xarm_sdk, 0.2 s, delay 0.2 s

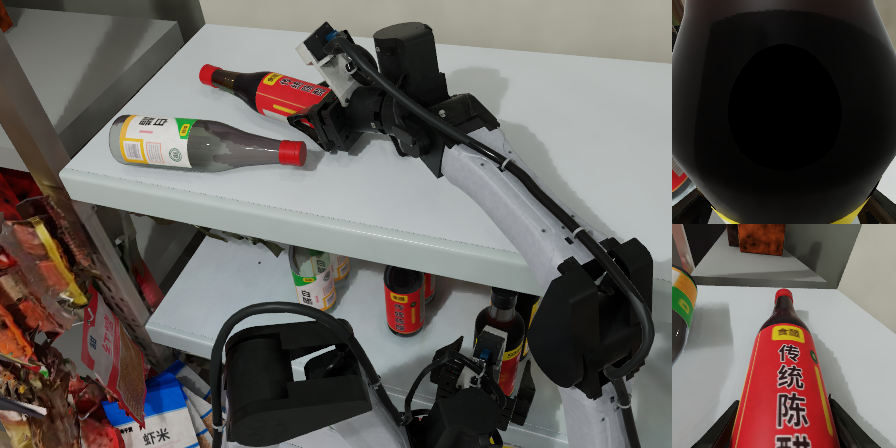R 431 140 395, 49 83 -25, 87 -48 12, 60. L 238 -111 95, 92 -36 -16, -38 -93 -4, 91. Camera -251 -21 867, 69 15 -71, 11 -99 -11
right.set_servo_cartesian([431.4, 139.8, 395.5, 154.8, -74.2, 85.5])
right.set_gripper_position(554)
left.set_servo_cartesian([237.8, -110.5, 94.9, -165.0, -80.3, -36.9])
left.set_gripper_position(845)

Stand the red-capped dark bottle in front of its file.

right.set_servo_cartesian([393.1, 88.1, 439.4, 130.7, -76.9, 110.3])
right.set_gripper_position(176)
left.set_servo_cartesian([211.8, -98.0, 96.7, -168.4, -80.2, -34.3])
left.set_gripper_position(849)
